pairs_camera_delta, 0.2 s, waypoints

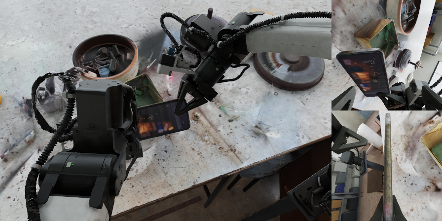R 31 -1 586, -62 77 12, -15 -27 95, 9. L -80 9 510, 6 -29 96, -8 -96 -28, 94. Camera 662, 0 -52 -85

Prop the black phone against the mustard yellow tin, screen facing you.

R: position x=+21 y=-4 z=+41 rotation rx=+20.8 ry=-15.3 rz=-6.4 grip=-9 | L: position x=-31 y=+19 z=-6 rotation rx=-6.6 ry=-5.0 rz=+10.0 grip=+1
